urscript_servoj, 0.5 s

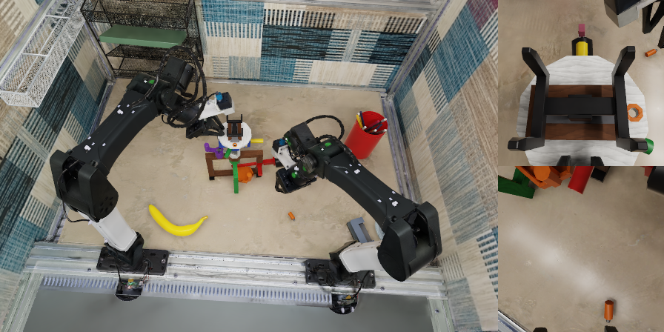R joints 33 76 61 -58 -12 4, 214 -124 142, 10 32 -94, 51 -83 -23, 34. L joints -23 95 95 -64 37 54, 312 67 260, 8 -69 -72, -99 -10 -1, 12. Camera -184 -28 946, 49 1 -87, 6 -100 2
servoj([0.5745, 1.3350, 1.0649, -1.0164, -0.2063, 0.0781]) # right
rq_move(159) # right
servoj([-0.3981, 1.6520, 1.6630, -1.1257, 0.6517, 0.9361]) # left
rq_move(222) # left

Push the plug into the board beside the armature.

servoj([0.6363, 1.3758, 0.9756, -1.0701, -0.0713, 0.1137]) # right
rq_move(158) # right
rq_move(255) # left
